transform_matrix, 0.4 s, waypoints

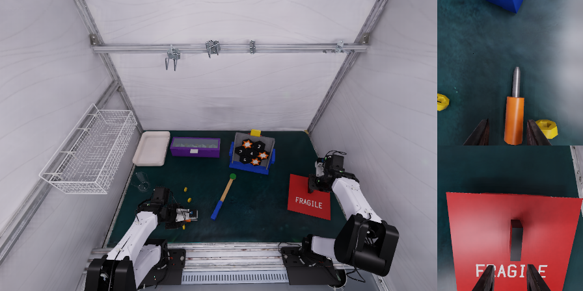R 279 -402 120, 40 -13 -91, -25 -97 3, 31. L 161 224 41, 21 -44 -87, -98 -3 -21, 33. Camera -133 64 887, 66 -1 -75, -2 -100 0
right matrix: 0.881 -0.255 0.400 0.279 -0.218 -0.967 -0.134 -0.402 0.421 0.031 -0.907 0.120; gripper: 0.031
left matrix: -0.064 -0.976 0.206 0.161 -0.898 -0.034 -0.438 0.224 0.435 -0.213 -0.875 0.041; gripper: 0.033

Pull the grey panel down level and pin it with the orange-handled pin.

right matrix: 0.867 -0.039 0.497 0.332 -0.046 -0.999 0.001 -0.368 0.497 -0.024 -0.867 0.152; gripper: 0.024
left matrix: 0.001 -0.997 0.072 0.165 -0.905 -0.032 -0.424 0.225 0.425 -0.064 -0.903 0.027
